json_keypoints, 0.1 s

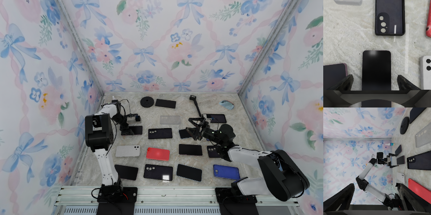R 303 -72 213, 49 87 0, -1 1 -100, 91. L 388 274 35, 3 -49 -87, -100 -5 0, 91. Camera -117 75 885, 63 0 -78, 0 -100 0
{"right": {"points": [244.2, -176.7, 213.0, 303.6, -72.7, 268.8, 302.9, -71.9, 157.9]}, "left": {"points": [385.0, 332.2, 140.0, 333.0, 270.6, 35.1, 444.0, 276.4, 35.6]}}

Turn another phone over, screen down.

{"right": {"points": [244.2, -176.8, 212.9, 303.6, -72.8, 269.5, 303.0, -71.9, 157.3]}, "left": {"points": [383.6, 330.8, 130.0, 331.3, 269.2, 25.0, 443.4, 275.1, 25.8]}}
